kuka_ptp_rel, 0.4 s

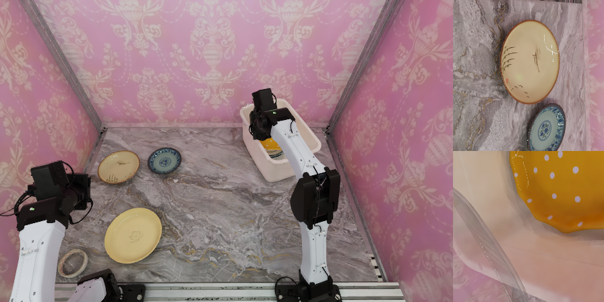R joints 16 122 122 -50 6 97, 542 -164 217, 64 8 -77, -76 -10 -64, 5. L joints 17 54 54 -43 0 -73, 277 393 229, 69 22 -68, 71 -8 70, 29. Camera -109 -46 883, 62 0 -78, 0 -100 0

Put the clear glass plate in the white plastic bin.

R: PTP_REL {A1 -6.32, A2 0.33, A3 -0.23, A4 1.38, A5 -4.06, A6 -4.02}
R: GRIP(0.0)
L: GRIP(29.4)
